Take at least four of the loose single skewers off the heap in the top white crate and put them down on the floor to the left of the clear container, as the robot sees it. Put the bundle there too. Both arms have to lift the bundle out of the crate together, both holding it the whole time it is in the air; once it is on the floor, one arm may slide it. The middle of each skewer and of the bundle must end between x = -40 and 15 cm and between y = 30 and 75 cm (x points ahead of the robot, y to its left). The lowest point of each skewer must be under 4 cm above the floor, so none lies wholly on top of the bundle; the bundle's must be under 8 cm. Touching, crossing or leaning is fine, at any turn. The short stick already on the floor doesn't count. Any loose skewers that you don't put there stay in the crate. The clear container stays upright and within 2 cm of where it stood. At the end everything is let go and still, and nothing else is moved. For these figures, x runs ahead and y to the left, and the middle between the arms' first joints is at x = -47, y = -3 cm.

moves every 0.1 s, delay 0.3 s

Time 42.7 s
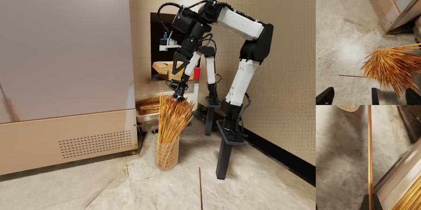C520 R533610514476590464410494544005 L512522410455589508518501598094

R525525479501495490500
R523526477501496491500
R527530470501494490500
R524526477501496490500
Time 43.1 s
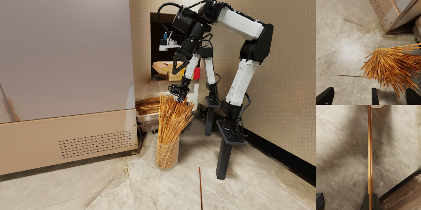C520 R539616505488593464405500531005 L512522410455589508518501598094

R522525479500498492500
R521525477499499493500
R525529471499498493500
R527530468497498493500
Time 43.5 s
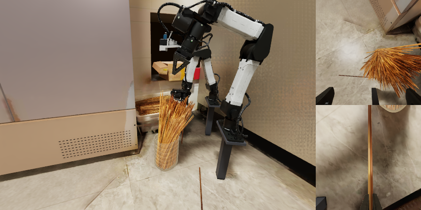C520 R544622495495593464402503522005 L512522410455589508518501598094

R525529468496500494500
R519523476496503495500
R517522475495504496500
R517522473493504496500
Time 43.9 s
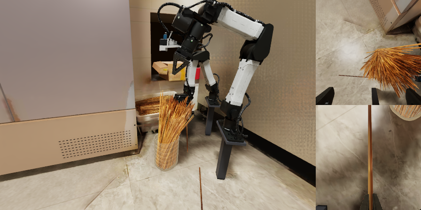C520 R550630485499593462401505515005 L512522410455589508518501598094

R520524470492504496500
R522524470491504496500
R519521471490505496500
R516520471490506497500
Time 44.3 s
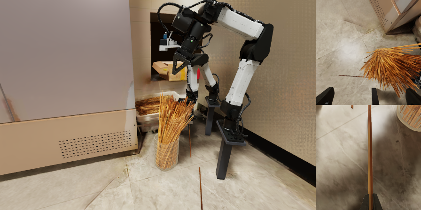C520 R554636476498591459401504514005 L512522410455589508518501598094

R515519472489506498500
R515518473489506498500
R514518472489506498500
R512518471489507499500
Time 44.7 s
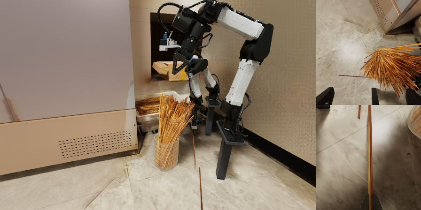C520 R558642467496588452401504515005 L512522410455589508518501598094

R510519465488507500500
R507520460487508502500
R500515469490508502500
R497514469491509502500
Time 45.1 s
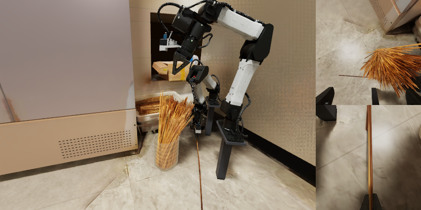C520 R564647459495583444402505517005 L512522410455589508518501598094

R495515468492510502500
R497521463492510503500
R501519475495508501500
R498518476496509501500
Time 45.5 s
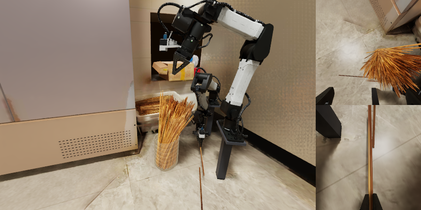C520 R565650446489576436402503520005 L512522410455589508518501598094

R492517474496510501500
R489520467495510501500
R491520465497509501500
R489521469499509500500
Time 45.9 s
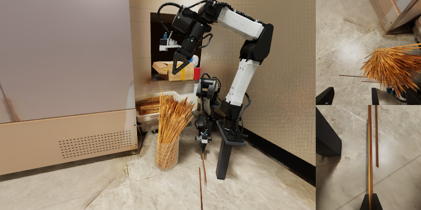C520 R565654435485571431403502523005 L512522410455589508518501598094

R488522475502509499500
R486525479505509497500
R485527481507509496500
R486528485508508496500
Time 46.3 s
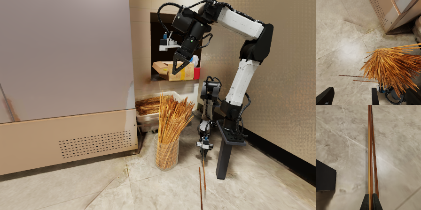C520 R561653418479563425404500527005 L512522410455589508518501598094

R485528485509507496500
R484529486510507496500
R487530492511506495500
R486531491511506495500
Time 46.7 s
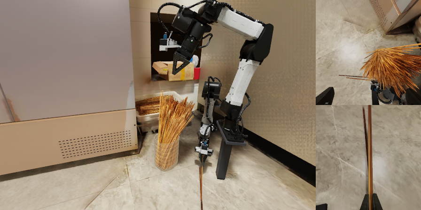C520 R555652405475561425405500532005 L512522410455589508518501598094

R484533490511506495500
R489533497510506496500
R488534497510506496500
R487537497510506495500
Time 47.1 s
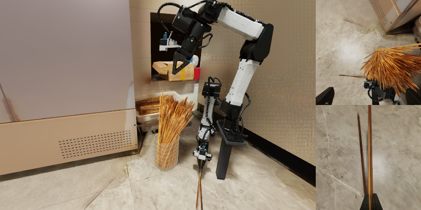C520 R549652395473563427406500535005 L512522410455589508518501598094

R484538491510506496500
R484537491509506496500
R486539495509506496500
R488543499510506495500
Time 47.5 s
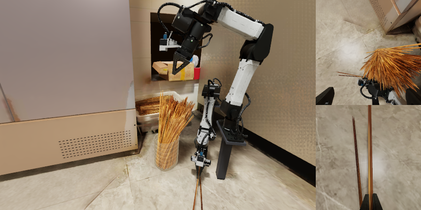C520 R545654387472565429407500537005 L512522410455589508518501598094

R493542508510505495500
R494543512509505496500
R495541513509505496500
R494539509507505497500
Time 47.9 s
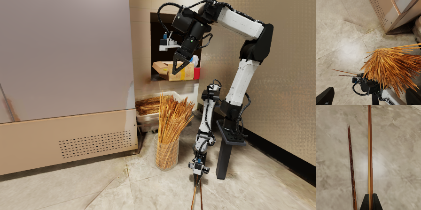C520 R540657379471566430408500539005 L512522410455589508518501598094

R495535512507504497500
R496533513506504497500
R497533514506504497500
R496534513505504498500
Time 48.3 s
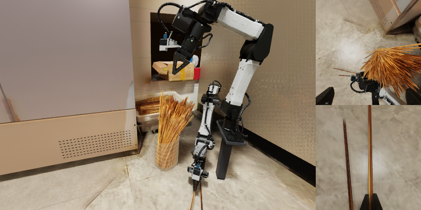C520 R539661377471568432408500540005 L512522410455589508518501598094

R496535513505504498500
R496535513505504498500
R497532514506504498500
R498528516506504498500
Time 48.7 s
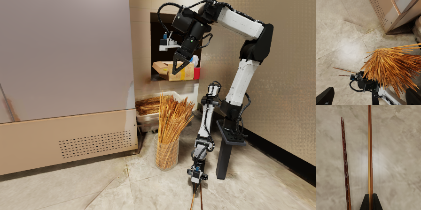C520 R539664376471568433408500540005 L512522410455589508518501598094

R498525516505504498500
R498524515504503498500
R498524515504503498500
R498524515504503498500
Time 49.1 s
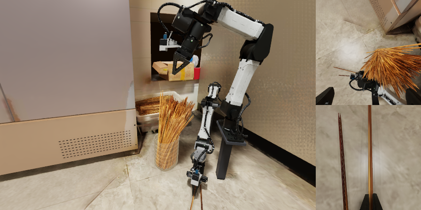C520 R538666376471569434409500541005 L512522410455589508518501598094

R498523515504503498500
R498523515504503498500
R498523515504503498500
R498524515504503498500
R499524515504503498500
R500521514504503498500
R499517511503503498500
R498514510503503499500
R498514510503503499500
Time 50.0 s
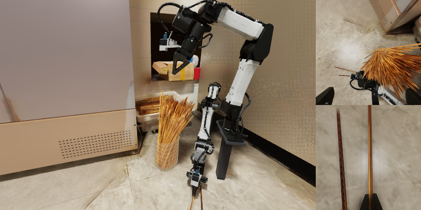C520 R539668377471570435409500541005 L512522410455589508518501598094

R498514510503503499500
R498514509503503499500
R498514509503502499500
R498514509502502499500
R498514509502502499500
R498514509502502499500
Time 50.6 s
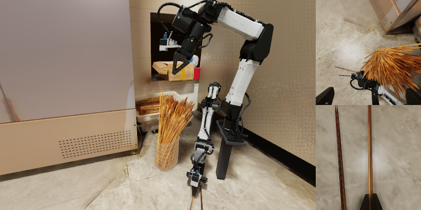C520 R539668377471570435409500541005 L512522410455589508518501598094

R498514509502502499500
R499514509502502499500
R499514509502502499500
R499514509502502499500
R498514509502502499500
R498509508502502499524 L500500503500500500468
R497502506502502499524 L501500507500500500468
R497493505501503500515 L501501511500500500483
R496485506501503500500 L501501514
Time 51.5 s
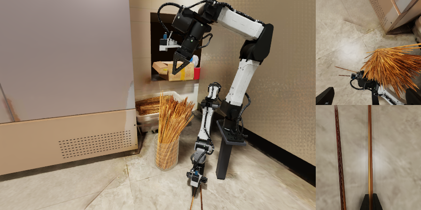C520 R539669378471571435409500541013 L512522410455589508518501598080

R495475508500504501500 L501502516500498500500
R494467509499505503500 L500503517500497499500
R493461509496506505500 L499505519501496499500
R491455506492507506500 L498506520501495499500
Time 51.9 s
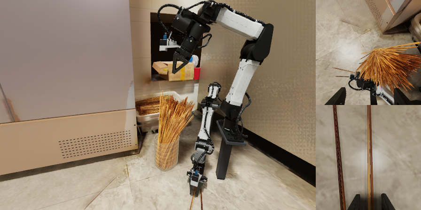C520 R540670381471573438409500542028 L513523415455589510521499598063

R489454506490507508500 L496507521501495499500
R489456507488508509500 L494508521501495499500
R490460511488508510500 L492509522501495499500
R491463515488509510500 L490511524501495498500
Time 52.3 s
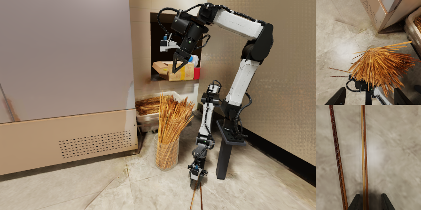C520 R542667390468575442411498546028 L514523423457589512522497598063

R492465520488510510500 L489512526501494498500
R493464521487510511500 L489512527501494498500
R493464521486510512500 L488510527501494499500
R494464521486510513500 L488509527501494500500
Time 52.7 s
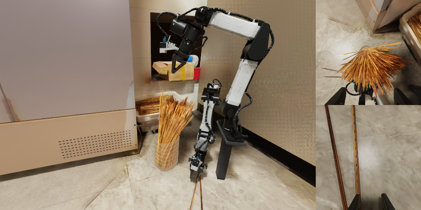C520 R544665402461572443415494552028 L513525432459590514521495598063

R494465522486510513500 L487508527502494500500
R495466523486510512500 L487506528502494501500
R493466510487508511500 L488503520502495502500
R493470512488509510500 L488501521502495502500
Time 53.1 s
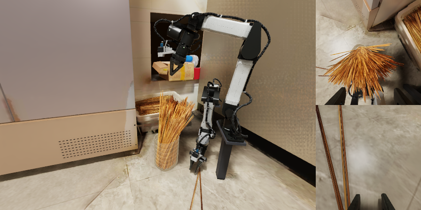C520 R546664416451568445419490558028 L512529442463592515520492598063

R495474519490509510500 L487500523502495503500
R499481526492509508500 L487501525502495502500
R499485533494511507500 L487504528502495502500
R499489537495512506500 L486505528503495502500
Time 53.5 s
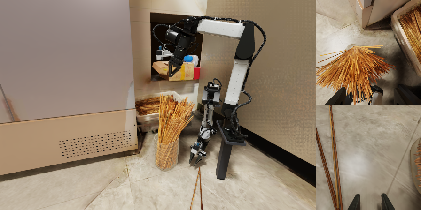C520 R546660423443560445424487564028 L511532449464592516518490598063

R500494545497512505500 L486505531503495502500
R500497536498510504500 L487502523503495502500
R498496537500511503500 L487502524503495502500
R496494540501513502500 L488503526503494502500
